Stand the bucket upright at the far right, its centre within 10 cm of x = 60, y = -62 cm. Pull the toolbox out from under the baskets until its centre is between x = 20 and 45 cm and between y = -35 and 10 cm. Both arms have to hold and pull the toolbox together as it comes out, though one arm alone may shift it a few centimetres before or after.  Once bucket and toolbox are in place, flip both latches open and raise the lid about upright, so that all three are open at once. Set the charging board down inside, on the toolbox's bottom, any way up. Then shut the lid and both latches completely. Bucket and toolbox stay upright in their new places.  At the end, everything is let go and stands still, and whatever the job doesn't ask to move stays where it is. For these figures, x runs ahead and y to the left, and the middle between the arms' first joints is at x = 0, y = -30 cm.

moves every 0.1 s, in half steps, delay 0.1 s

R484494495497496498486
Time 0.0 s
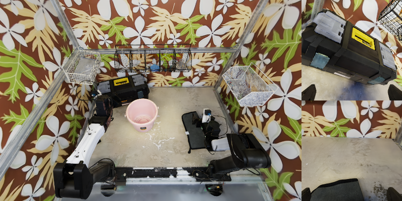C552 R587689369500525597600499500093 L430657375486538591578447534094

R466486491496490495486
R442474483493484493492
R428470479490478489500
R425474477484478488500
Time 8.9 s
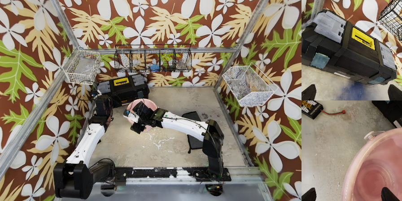C552 R469676343447580528534490593080 L430657375486538591578447534094

R501518506
R502516504
R502514504
R504512505
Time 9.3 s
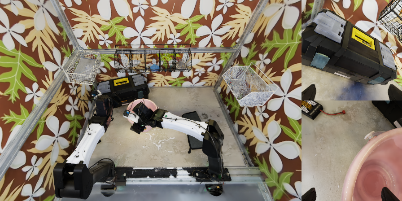C552 R469676343446579529534490593080 L430657375486538591578447534094

R504514505
R504514505
R504514505
R505514503
R505514503
R505510503
R502504504
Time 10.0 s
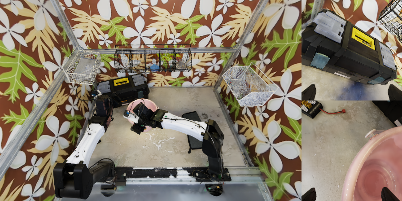C552 R469677343447580529534490593080 L430657375486538591578447534094

R501504506
R502504504
R502504504
R502504504
R502504504
R502504504
R502504504
R502504504
R502502504
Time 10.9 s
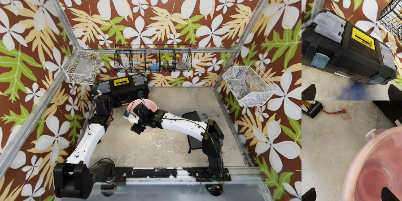C552 R469678343446579529534490593080 L430657375486538591578447534094

hold
R502502504
hold
R502500504
hold
R502500504500500500460
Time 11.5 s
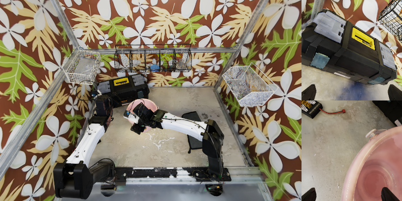C552 R469678343446579529534490593080 L430657375486538591578447534094

R502500504500500500460
R503500502500500500460
R502500501500500500460
R502500501500500500469
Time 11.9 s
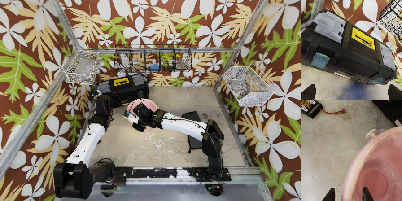C552 R469678343446579529534489593024 L430657375486538591578447534094

R503500502500500500484
R503500502500502500484
R503500502500502500484
hold
R503500502
R502500504
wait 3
R505482503
R510464506500504500490
R535434519500508500490
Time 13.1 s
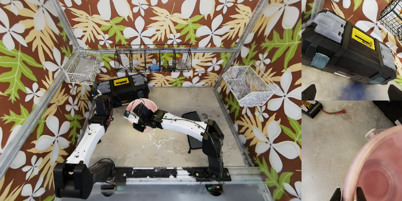C552 R469678343446579529534489593017 L430657375486538591578447534094

R559406534500512500490
R578414548502514504490
R588422555506514506490
R587434549508510510490
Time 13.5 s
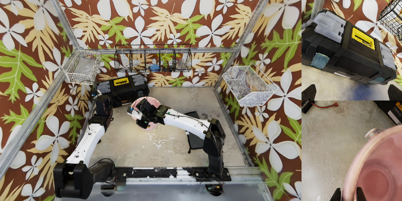C552 R477675349451582529540492591017 L430657375486538591578447534094

R559446530509504508490
R554460526507500507490
R555462532509500508490
R567462539511502509490
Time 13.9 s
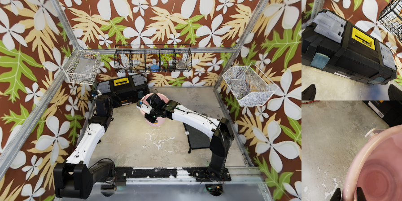C552 R489675356454583531546492588017 L430657375486538591578447534094

R552450537513502510490
R551444543516502512490
R552450542516500512490
R563456543514500511490
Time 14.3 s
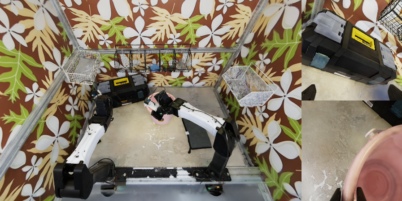C552 R500676361456584532550493586017 L430657375486538591578447534094

R548452537514500511490
R550452540515500509490
R553456540515500509490
R561456545515500509490
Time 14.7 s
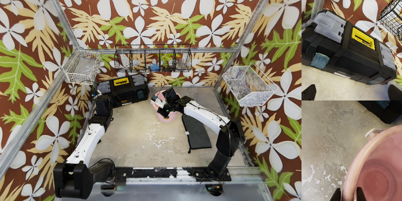C552 R510677368457583534554493584017 L430657375486538591578447534094

R550456538514500508490
R553456540515500507490
R552456537513500506490
R562458541513498506490
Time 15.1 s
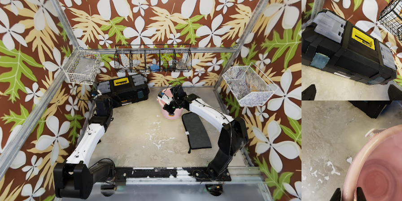C552 R520677375458583537558493582017 L430657375486538591578447534094

R548458532513498506490
R553458535511498505490
R553458535511498505490
R559456541511498505490
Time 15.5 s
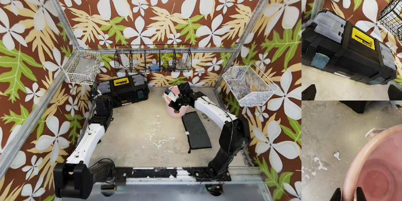C552 R531676380459582539561493579017 L430657375486538591578447534094

R544456539513498506490
R547454546512498503490
R549458547511498505490
R559456553511498505490
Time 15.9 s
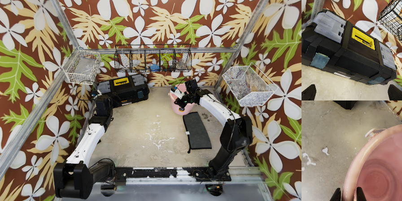C552 R541675386460582541564493577017 L430657375486538591578447534094

R546458543511498505490
R549458542511498502490
R548458544511498502490
R557456549510498504490
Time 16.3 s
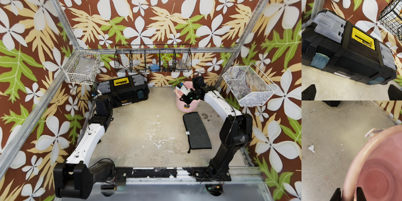C552 R552675392462582543567493574017 L430657375486538591578447534094

R543458541510498504490
R552460542511498502490
R552460542511498502490
R559458548510498504490
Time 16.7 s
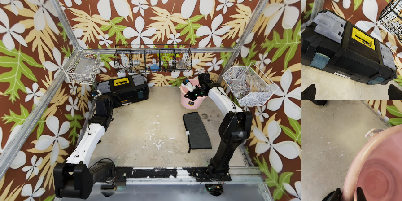C552 R561673399463582544570493571017 L430657375486538591578447534094

R547460538510498504490
R544470535508498503490
R535480527508496503490
R532484529510494504490
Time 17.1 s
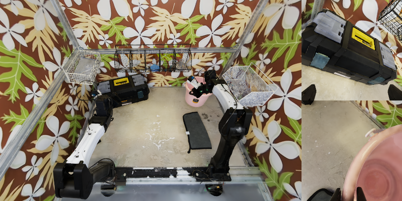C552 R571673405465582546573493568017 L430657375486538591578447534094

R519482523510492504490
R513482520511494502490
R506482518513492501490
R501482517513492501490
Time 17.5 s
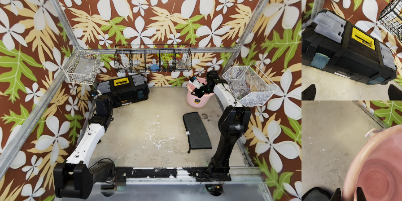C552 R575677407465582545573494568017 L430657375486538591578447534094

R501484517512492503490
R504492517512494503490
R504496517511494502490
R503498514511494502490
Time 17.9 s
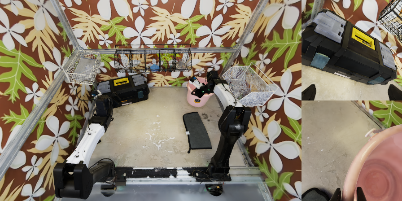C552 R576677408465582546572493569017 L430657375486538591578447534094

R503496511508494503490
R501498510508494503490
R502500508505496503490
R500500507505496503490
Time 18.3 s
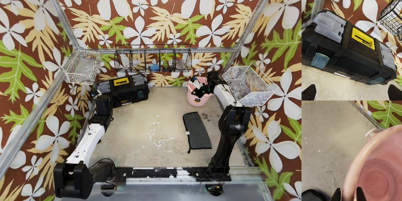C552 R577678409465581547572491569017 L430657375486538591578447534094

R500498504505496503490
R498496503503496502490
R498496503
R497496501
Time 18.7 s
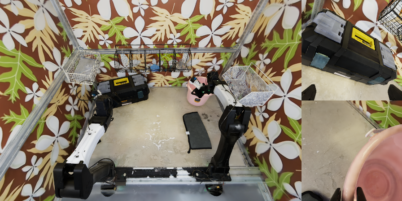C552 R577678410464580548572490569017 L430657375486538591578447534094

R497496501
R497496501
R497496501
R497496501
R497496501
R497496501
R497496501
R497496501
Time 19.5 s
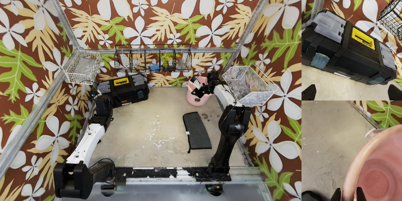C552 R577678410464580548571490570017 L430657375486538591578447534094

R499496502
R499496502
R499496502
R499496502
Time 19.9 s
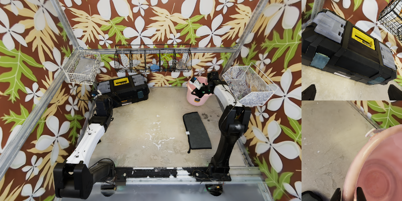C552 R577678410463580548571490570017 L430657375486538591578447534094

R499496502
R499496502
R500496500
R500496500
R500496500
R500496500
R500496500
R500496500
R500496500500500500540 L494512501497502505485
R500496500500500500540 L492524502494502510485
R500498500500500500540 L481554505486506522492
R500504496497500501525 L471580508480508532500
R500508496497502501519 L474576508481506531500
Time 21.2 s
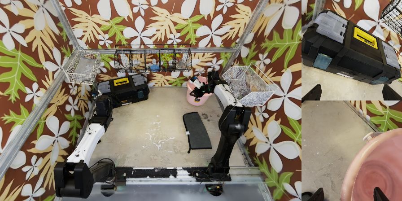C552 R577677410463579549570489570066 L429660375485540590581452535079

R503492492497502501508 L477574507482510533500
R505478489 L476568509484512537500
R506474487 L476556509487510532500
R504454482 L476562509486508531500
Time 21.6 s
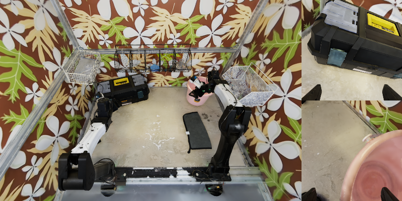C552 R577675411463578550570489570079 L425671376482548586588469536079

R502436473 L476558509487510532500
R501422468496504502500 L473560509487508532500
R471450468497508505500 L474558508487508529500
R441488466496510507500 L477548507488506528500
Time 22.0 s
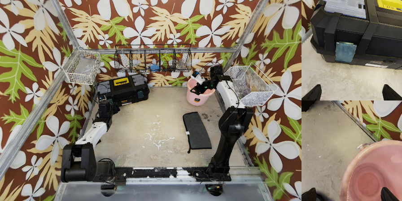C552 R577665410463577552571487570079 L422681377480552583593484533079

R421508468497514508500 L477540507491506525500
R434504481501512506500 L479528503495502520500
R441500492506518506500 L481524500495500516500
R446496500510522506500 L484516499497500512500
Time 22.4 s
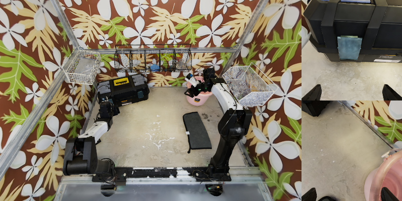C552 R564667406460577549571493570079 L421686378478554581595495529079

R438502497513524506500 L486518500497500512500
R449494499511520505500 L487518499496498510500
R442492502513520506500 L488518497496498507500
R445492506515522507500 L488512497
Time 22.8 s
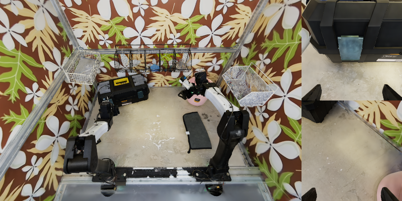C552 R554671404460575552575493566079 L420687379477554581596499528079

R436500501515524507500 L490510496
R455494500513522506500 L490510496
R450492502515522507500 L490512496
R447488505516524508500 L490512496
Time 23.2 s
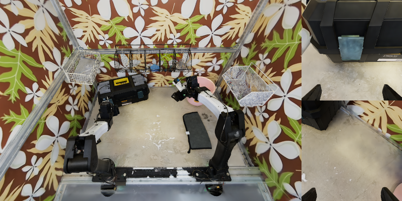C552 R542674404461573556578493562079 L420687379476554581596500528079

R437494503515526509500 L492510497
R454490502512522507500 L490512496
R450496502512522507500 L490512496
R450506504512524507500 L490512496
